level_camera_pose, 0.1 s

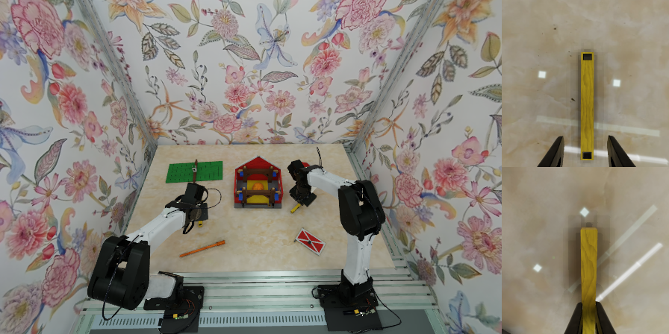R 241 845 508, 13 98 12, 68 0 -73, 10. L -218 808 431, -7 88 47, 99 0 13, 35. Camera 872, 1 76 65, 100 -1 0
R560711377513598512568500427010 L446702358493588547599500513035

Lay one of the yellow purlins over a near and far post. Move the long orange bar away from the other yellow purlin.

R559704378509598517568506427000 L446702358493588547599500514036
